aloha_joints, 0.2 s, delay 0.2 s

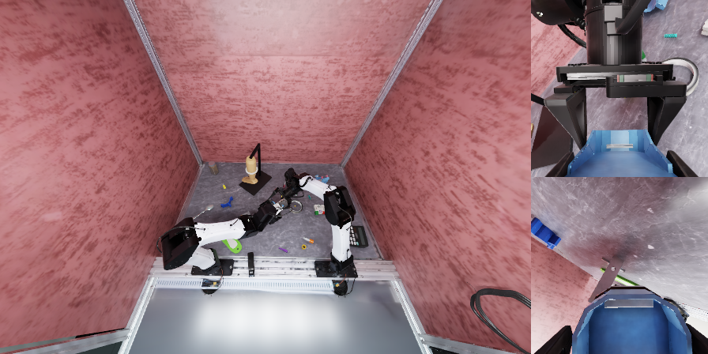R joints 26 120 90 -53 -52 63, 314 -4 104, -28 73 -63, -62 -64 -46, 80. L joints -60 81 42 7 -27 16, 265 -1 160, 77 -43 -47, -63 -62 -46, 68. Camera -130 52 873, 64 0 -77, 1 -100 1
[-1.047, 1.414, 0.739, 0.121, -0.465, 0.279, 0.72, 0.460, 2.090, 1.573, -0.928, -0.899, 1.092, 0.86]

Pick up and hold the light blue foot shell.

[-1.046, 1.411, 0.738, 0.136, -0.464, 0.280, 0.29, 0.425, 2.079, 1.605, -1.023, -0.898, 1.025, 0.85]
